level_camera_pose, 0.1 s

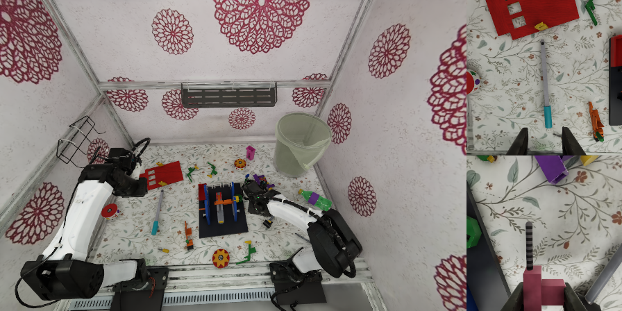R 125 822 379, 5 94 35, 98 2 -20, 35. L -365 650 371, -1 95 31, 100 0 4, 30. Camera 884, 0 76 65, 100 0 0
R531706345505594535598502480035 L409663343499595531600500504030

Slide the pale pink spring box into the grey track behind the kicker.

R530700344504594535598502483000 L409663343499595532600500504030
